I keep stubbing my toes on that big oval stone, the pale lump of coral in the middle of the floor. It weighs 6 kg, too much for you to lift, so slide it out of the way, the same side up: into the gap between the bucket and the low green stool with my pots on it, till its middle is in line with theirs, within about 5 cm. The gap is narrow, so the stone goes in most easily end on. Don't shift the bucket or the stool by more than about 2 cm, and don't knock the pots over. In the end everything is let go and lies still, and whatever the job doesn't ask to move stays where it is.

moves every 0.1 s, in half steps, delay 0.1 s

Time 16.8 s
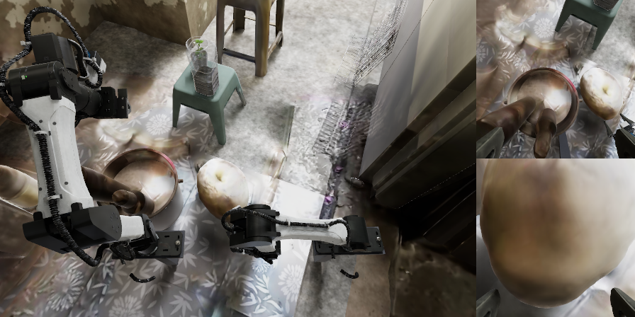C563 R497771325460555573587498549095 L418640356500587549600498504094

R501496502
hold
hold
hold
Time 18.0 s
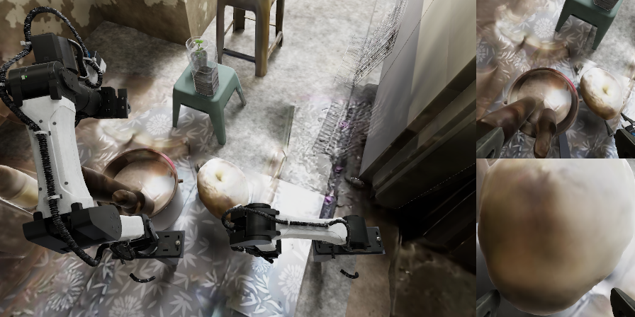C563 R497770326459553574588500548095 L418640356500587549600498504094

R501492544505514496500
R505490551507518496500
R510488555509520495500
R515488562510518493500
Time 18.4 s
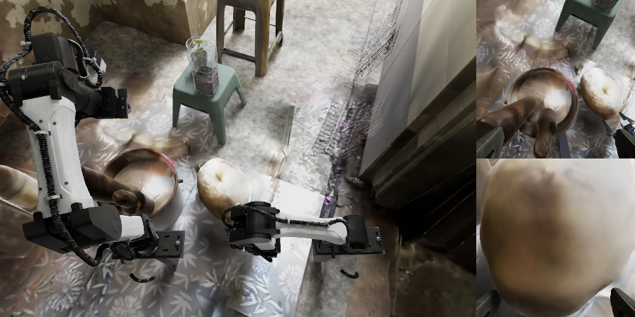C563 R496770327458554573588502548095 L418640356500587549600498504094

R516486568512514492500
R515486577513512494500
R513484580511512495500
R511484580511510497500
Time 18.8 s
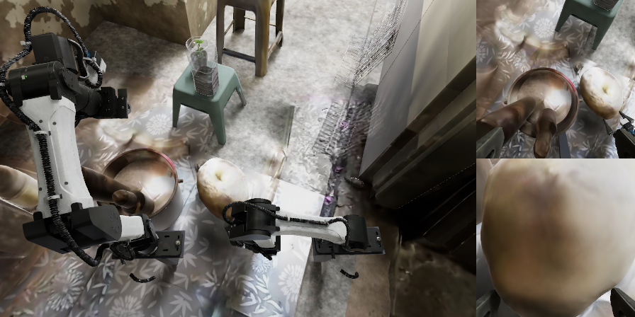C563 R496770328457555572586501550095 L418640356500587549600498504094

R512482590513512500500
R502480591511508501500
R501478608513510502500
R495476608512506505500
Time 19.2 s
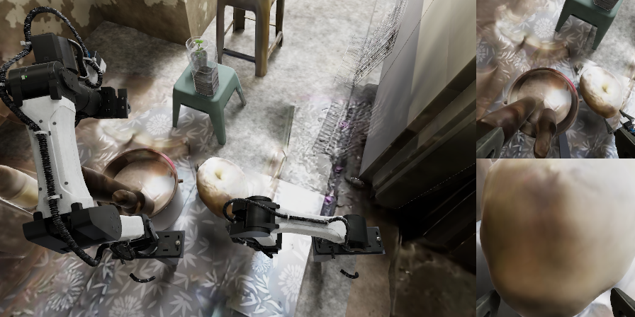C563 R496770330456556570585500553095 L418640356500587549600498504094

R494474604514510506500
R491472601512508507500
R483468630515508508500
R481466637514508511500
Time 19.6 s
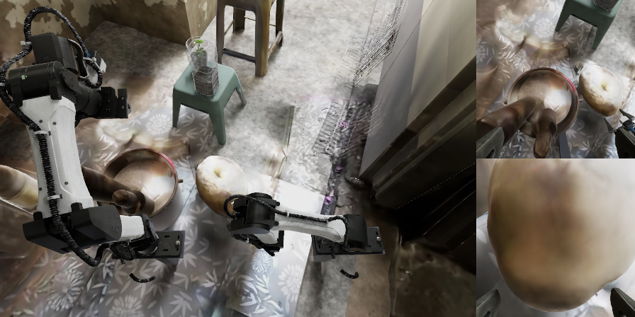C563 R496771332454557568582499557095 L418640356500587549600498504094

R474466608514508512500
R475464591517508514500
R472462581517506514500
R472460579517506516500
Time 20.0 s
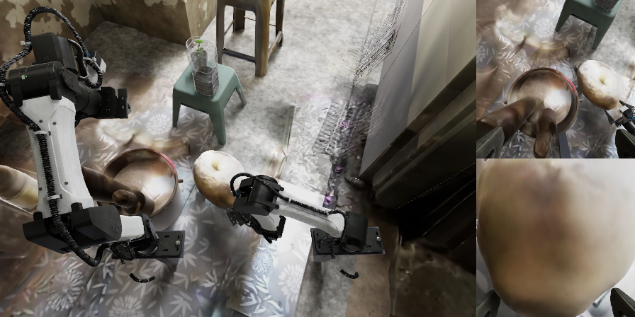C563 R496771341452558566581499559095 L418640356500587549600498504094

R470460580515504516500
R468458581516504518500
R466456583516504518500
R464456582514504519500
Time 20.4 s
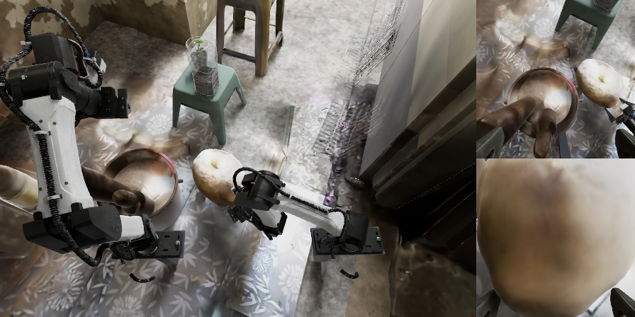C563 R496771344450558565579498562095 L418640356500587549600498504094

R455450601516504520500
R452450604516500520500
R444442621518502524500
R436440621518498524500
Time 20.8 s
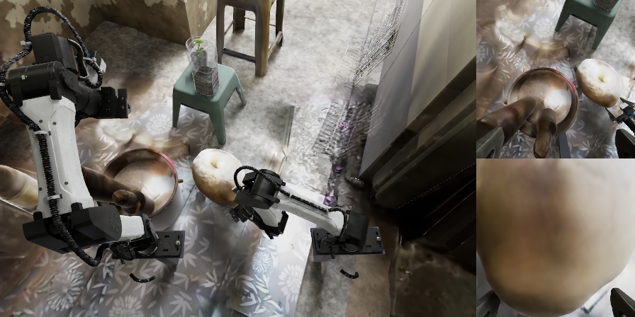C563 R497772345450559563577497564095 L418640356500587549600498504094

R434434628521504527500
R430434623519502528500
R434426616523508529500
R432428606521506529500
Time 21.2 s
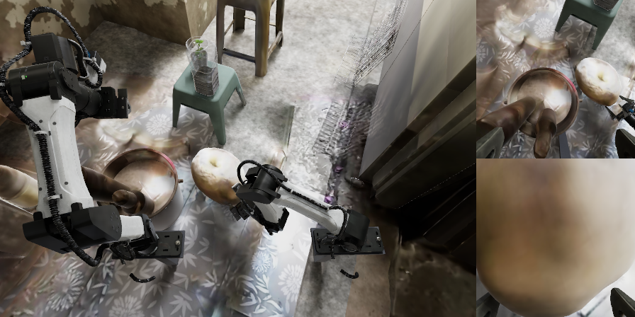C563 R497774347448561560574497567095 L418640356500587549600498504094

R434420614524514530500
R430420607524510530500
R435418605524512530500
R424408623527514534500
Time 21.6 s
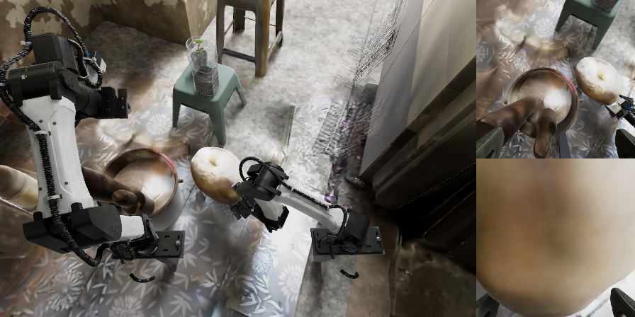C563 R498776348448564557573497569095 L418640356500587549600498504094

R416406617527512536500
R432406606528516531500
R431404611529516533500
R430406609528516531500
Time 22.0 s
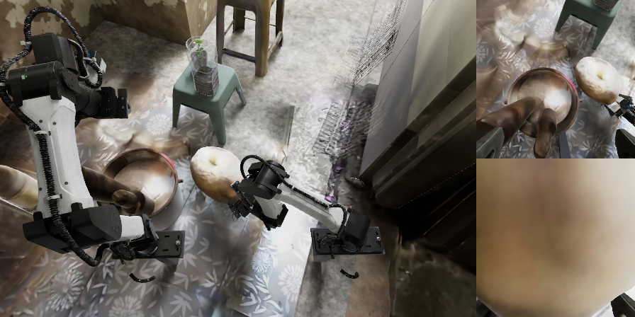C563 R496776349447564556571498570095 L418640356500587549600498504094

R432404608528516531500
R433404604528518531500
R435404603528518531500
R436404599528518531500
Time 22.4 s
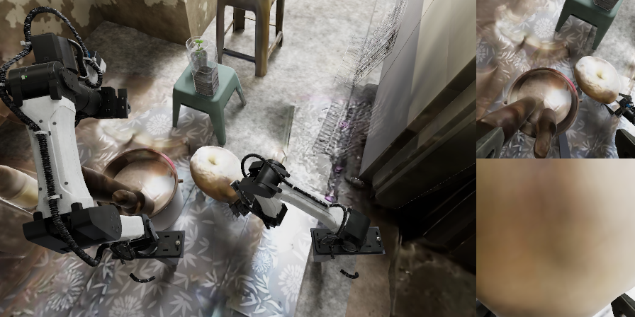C563 R496777350446564555571498570095 L418640356500587549600498504094

R436404599528518531500
R436404599528518531500
R436404599528518531500
R436404599528518531500
R500500500500500500500
hold
R501496502
R499496504
R502482501504500505500
R501468504507500508500
R501454504508498512500
R492440509511498517500
R475430520513496521500
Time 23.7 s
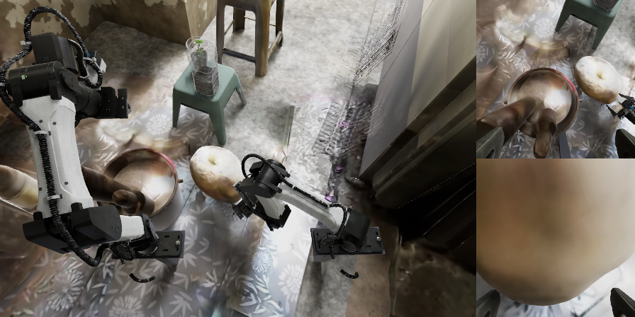C563 R500776348447564555571498570095 L418640356500587549600498504094

R463424530514496525500
R454426541515498523500
R449426547515498523500
R452434548514500519500
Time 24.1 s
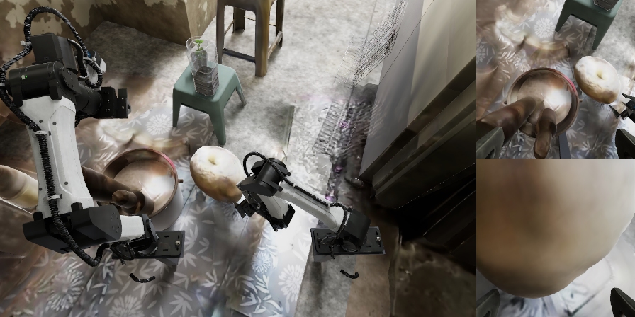C563 R502773350447562558572498569095 L418640356500587549600498504094

R456438555516504518500
R458438563515508516500
R459438571515512516500
R459438579517514516500
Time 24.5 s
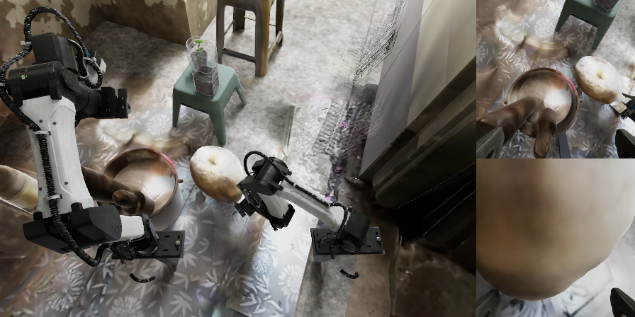C563 R502773350446562557571498570095 L418640356500587549600498504094

R461438585519516515500
R459436592520514517500
R458432596522512518500
R456430603522510518500
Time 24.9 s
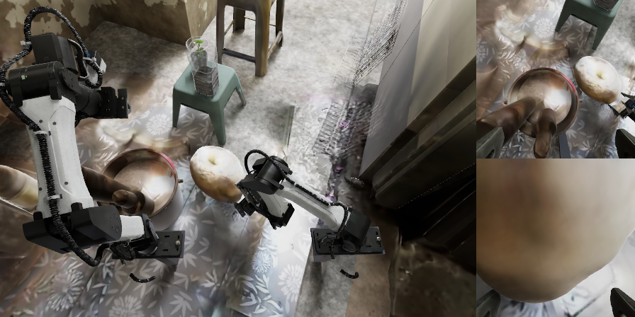C563 R501774350445563555570499572095 L418640356500587549600498504094

R452426611523510520500
R450424617525512520500
R452420617527516521500
R453416616529520521500
